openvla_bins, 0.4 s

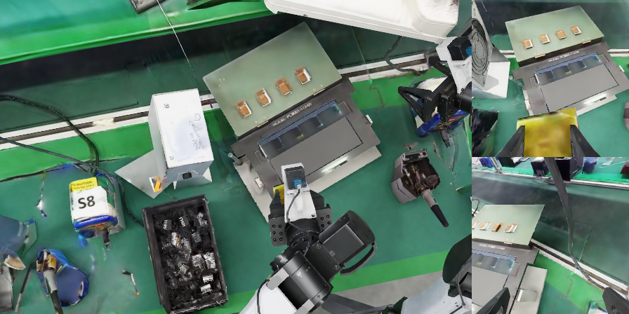R 346 -151 1011, -67 -43 61, 70 -63 33, 94. L 98 65 951, -11 -58 81, 98 -17 1, 44. Camera 1177, 0 -20 -98

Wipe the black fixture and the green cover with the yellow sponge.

128 128 128 128 128 128 255 123 143 123 126 126 123 108
